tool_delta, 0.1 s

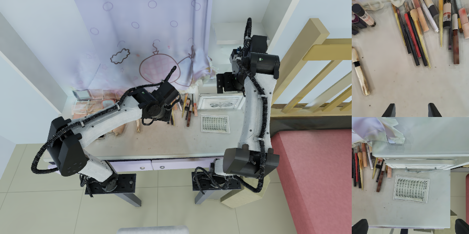R 215 534 461, -3 88 48, 100 0 5, 94. L -55 672 428, 8 89 46, 98 1 -20, 35. Camera 835, 1 85 52, 100 -1 0

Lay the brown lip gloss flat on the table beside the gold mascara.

L501523517501503498499
